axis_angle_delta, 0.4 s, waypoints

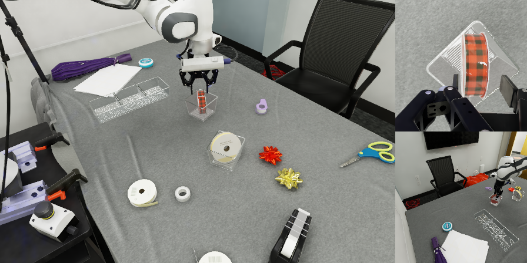R 706 -66 106, 0 3 -100, -85 53 2, 55. Camera 261 -722 632, 40 62 -68, 81 -58 -5

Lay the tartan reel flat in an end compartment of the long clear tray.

position: 0.3 -0.4 -0.6; rotation: -0.67 -0.16 0.73 2.1; gripper: 5.5
